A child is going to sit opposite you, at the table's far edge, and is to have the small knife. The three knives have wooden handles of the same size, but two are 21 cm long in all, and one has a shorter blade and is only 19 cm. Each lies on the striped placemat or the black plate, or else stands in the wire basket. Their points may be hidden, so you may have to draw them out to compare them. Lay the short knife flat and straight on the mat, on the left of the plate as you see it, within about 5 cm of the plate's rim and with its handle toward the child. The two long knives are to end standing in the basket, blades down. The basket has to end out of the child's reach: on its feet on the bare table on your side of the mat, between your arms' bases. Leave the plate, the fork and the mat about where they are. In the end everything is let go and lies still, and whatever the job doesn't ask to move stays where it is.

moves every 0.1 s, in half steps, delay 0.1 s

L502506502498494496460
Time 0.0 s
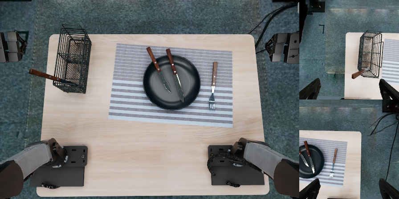C578 R593642314497588547600502503093 L417640314499587549600500502093

L507510505495486492460
L515526513487470485469
L524540518480454480490
L530554521473434474495
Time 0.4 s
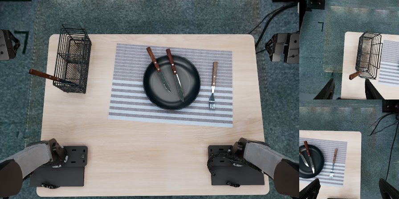C578 R593642314497588547600502503093 L419642315500589546600496508047

L532562519471418471500
L534566515469406471500
L535568513467400473500
L539574508465396475500
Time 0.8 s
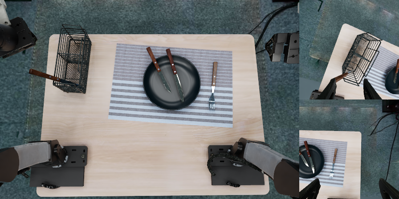C578 R593642314497588547600502503093 L427651320499594533590486541044

L541574508466394477500
L543572506466392481500
L547572504466390485500
L544566500469396489500
